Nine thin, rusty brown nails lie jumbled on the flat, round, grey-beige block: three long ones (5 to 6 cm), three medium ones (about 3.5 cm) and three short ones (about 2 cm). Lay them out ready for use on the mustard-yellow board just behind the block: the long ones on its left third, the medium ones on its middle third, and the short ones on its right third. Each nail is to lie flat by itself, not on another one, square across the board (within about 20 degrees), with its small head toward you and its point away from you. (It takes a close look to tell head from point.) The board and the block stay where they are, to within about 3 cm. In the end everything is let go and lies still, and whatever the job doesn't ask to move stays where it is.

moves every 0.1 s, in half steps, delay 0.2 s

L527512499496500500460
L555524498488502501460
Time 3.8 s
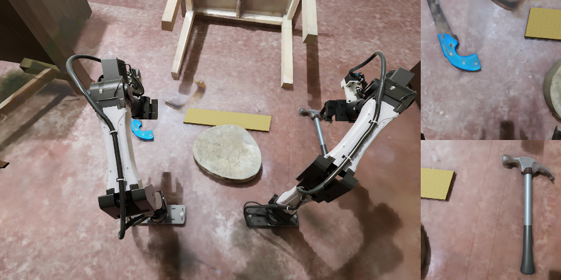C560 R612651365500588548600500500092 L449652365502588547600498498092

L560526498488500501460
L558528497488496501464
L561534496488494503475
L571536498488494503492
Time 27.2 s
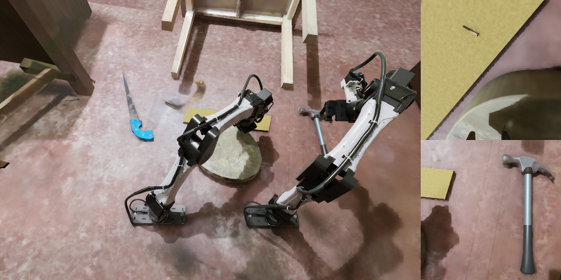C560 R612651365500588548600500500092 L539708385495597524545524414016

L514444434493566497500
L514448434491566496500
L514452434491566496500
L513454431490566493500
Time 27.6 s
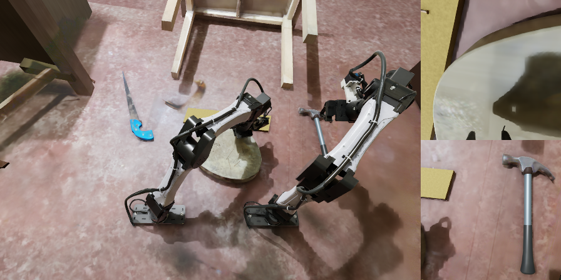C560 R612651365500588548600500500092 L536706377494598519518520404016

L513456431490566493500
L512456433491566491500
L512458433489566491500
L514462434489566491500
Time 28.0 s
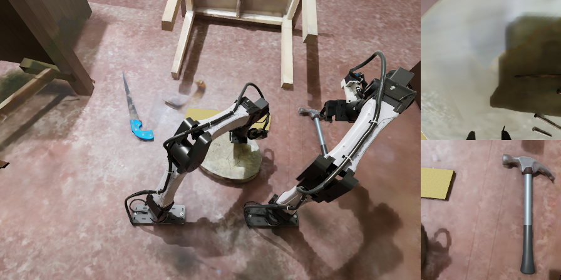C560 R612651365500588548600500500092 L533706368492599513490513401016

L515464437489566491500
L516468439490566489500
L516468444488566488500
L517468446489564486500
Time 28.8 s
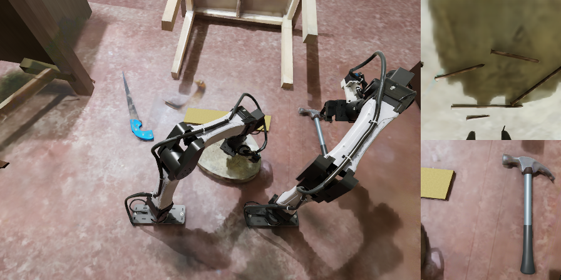C560 R612651365500588548600500500092 L527707355490599504439497421016

L524476460492564483500
L529472469493550482500
L532474472495546481500
L531476474495546481500
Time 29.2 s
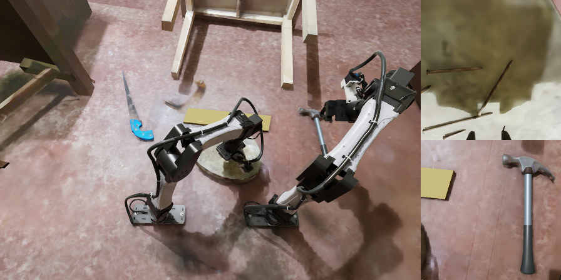C560 R612651365500588548600500500092 L524709350489599501419491442016

L531476474495546482500
L533476475493548482500
L534480478494552480500
L533480480495546481500
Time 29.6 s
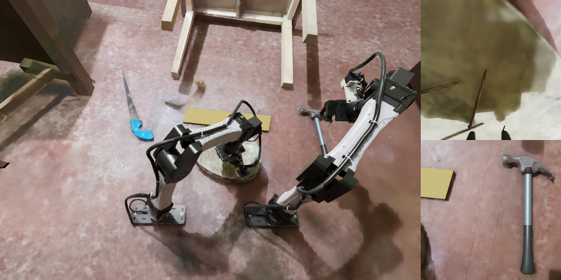C560 R612651365500588548600500500092 L524710349488599500411489456016

L532474481495534481500
L534468482498522479500
L535468485498514479500
L535468485498510479500
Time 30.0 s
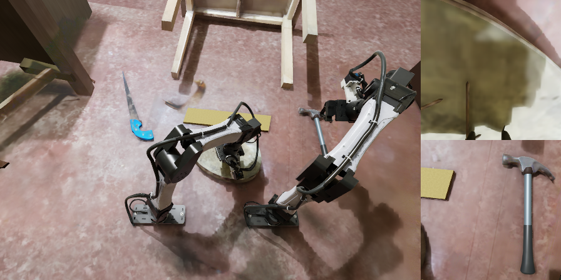C560 R612651365500588548600500500092 L523712348488599499405489470016

L537468486498510479500
L532470488499508482500
L523480493499504488500
L515488500499500493500
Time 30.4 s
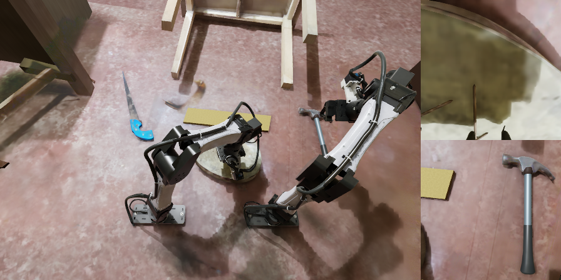C560 R612651365500588548600500500092 L526709346494600499404494474016

L512492503
L508494506
L503498503
hold
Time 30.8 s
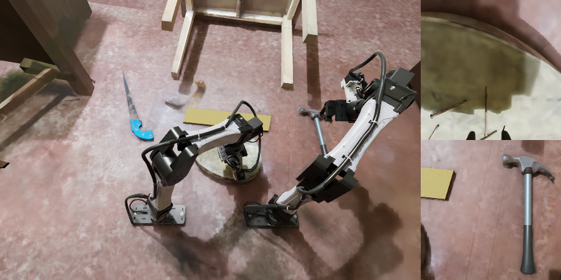C560 R612651365500588548600500500092 L528708346497600498403497474016

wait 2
L497510501
L497518501
L495520498
L488526493
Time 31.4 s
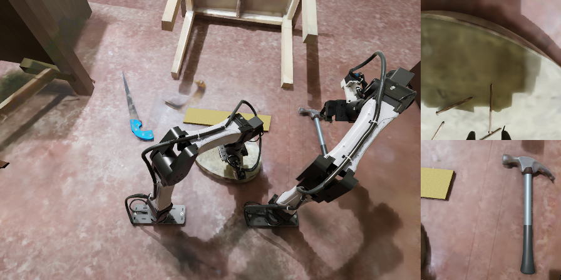C560 R612651365500588548600500500092 L529708347499600499403499474016

L483532490497500507500
L481536489496500509500
L481534487496500509500
L481536489496500509500
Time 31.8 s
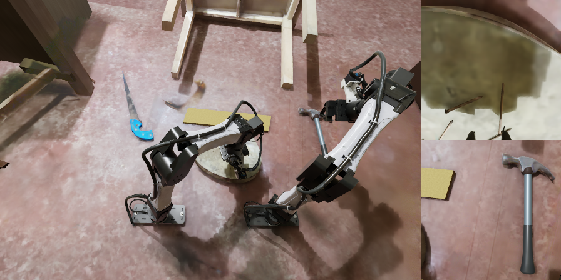C560 R612651365500588548600500500092 L530709347501600500403501474016

L479538488496498509500
L480534487496498509500
L480530487495500511500
L481526489496500509500
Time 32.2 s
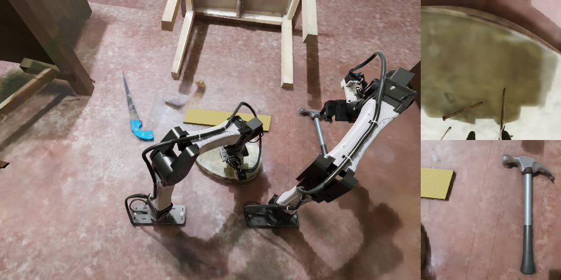C560 R612651365500588548600500500092 L530711347501600501403501475016

L481524489496500509500
L481526489496498509500
L481524489496498509500
L484520493497500507500
L491514496499500506500
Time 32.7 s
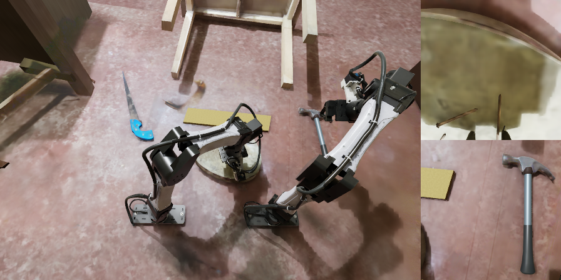C560 R612651365500588548600500500092 L529712346500600500403500475016

L494510499
L496508500
L497506501
L497506501
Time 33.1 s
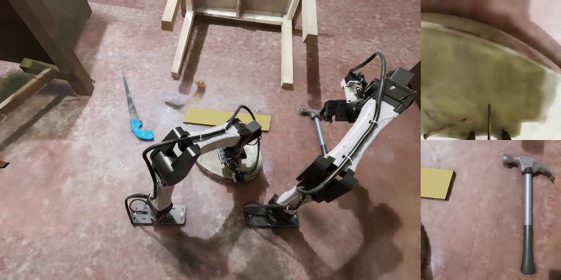C560 R612651365500588548600500500092 L528713346498600499403498475016

L497506501
L497506501
L497506501
L497506501
L497506501
L498506499
L498506499
L498506499
L498506499497498501483
L498506499497498501483
L494506499
L492506499
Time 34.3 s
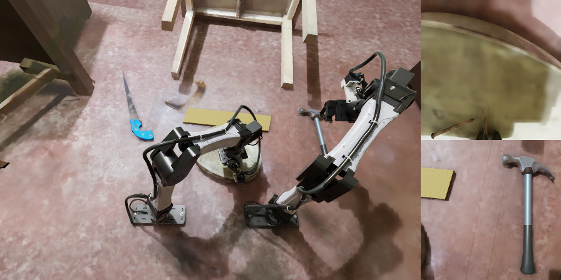C560 R612651365500588548600500500092 L529713346500600500403500475001

L492506499
L489506500
L491492500
L489480500
L491462500
L498442504
L512444512505500493499
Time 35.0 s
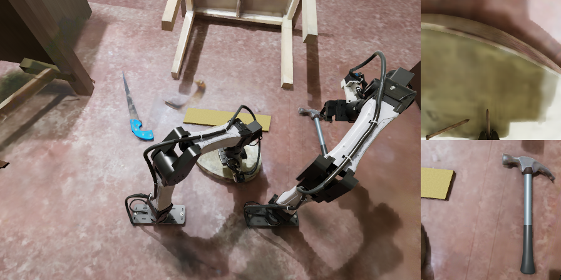C560 R612651365500588548600500500092 L527713344495600498403494475001

L519454517507500490499
L514466513505500489499
L513468510504500491499
L513468510504498491499
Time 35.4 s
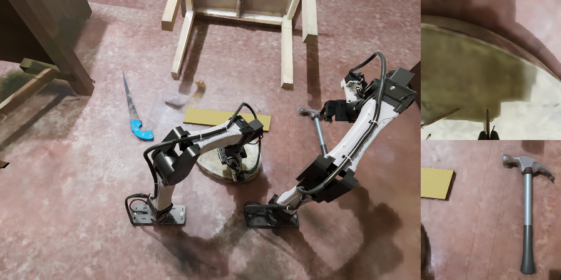C560 R612651365500588548600500500092 L527709345493600497403493475001

L513468510505498489499
L511474509504500491499
L507480503503500493499
L505482502503500493499
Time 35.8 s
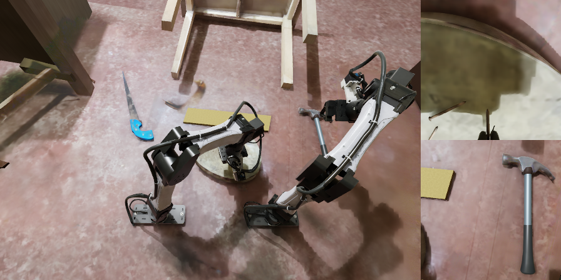C560 R612651365500588548600500500092 L528708346495600498403495475001

L503486499
L503488499
L503494499
hold
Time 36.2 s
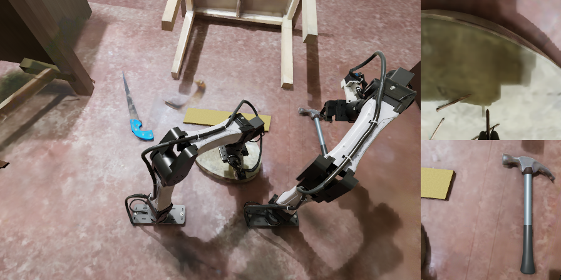C560 R612651365500588548600500500092 L528706346497600500403497475001

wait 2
L494502508498484499499
L488502521498466499499
L480502535500452500499
L475502546500446500499
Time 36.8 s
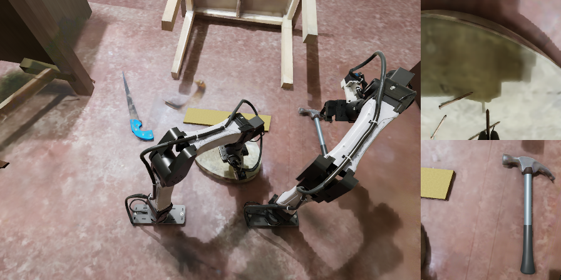C560 R612651365500588548600500500092 L528706346498600499405498470001

L471502551500444500499
L469506554499442502499
L468508553499442502499
L468512553498442504499
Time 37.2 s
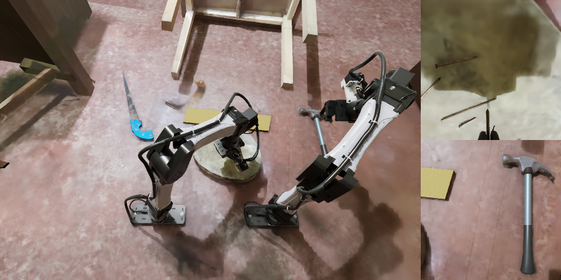C560 R612651365500588548600500500092 L524704354500600501416500445001

L466520553496442505499
L466522553495442507499
L464522552493442506499
L466522553496442505499
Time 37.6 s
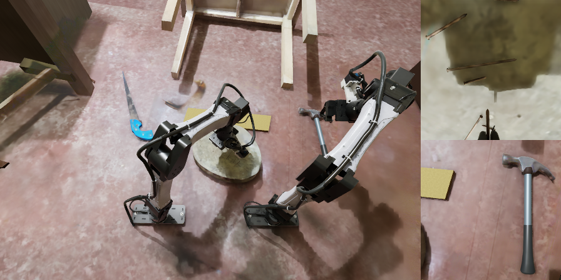C560 R612651365500588548600500500092 L519703363501600502435502424001

L466522553496442505499
L466522553496444505499
L464522552494442504499
L463522554494442504499
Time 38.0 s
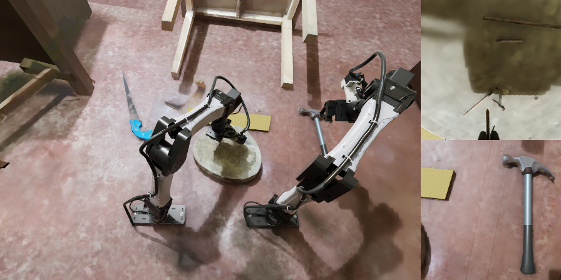C560 R612651365500588548600500500092 L514703372501600503460503409001

L464522552494442504499
L464524552494442504499
L465524550494442504499
L464524552494442504499
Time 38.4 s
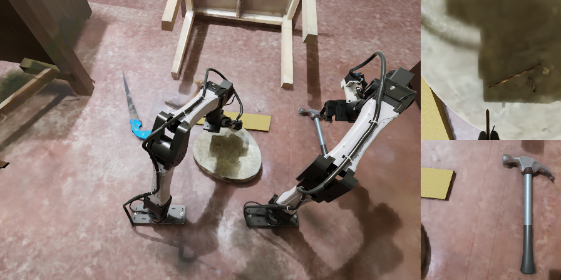C560 R612651365500588548600500500092 L509703381501600503487503401001

L464524552494442504499
L464526552494442504499
L464526552495442502499
L464528552495440502499
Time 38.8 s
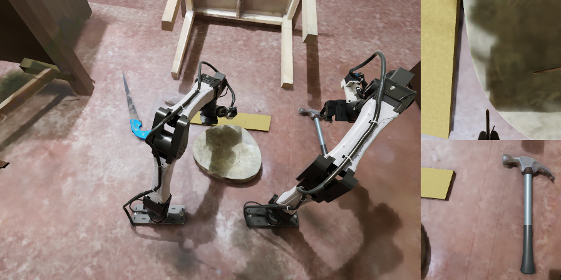C560 R612651365500588548600500500092 L504703390501600503519503402001

L462526551493440501499
L464528552492440503499
L465532550493442501499
L467538549495442502499
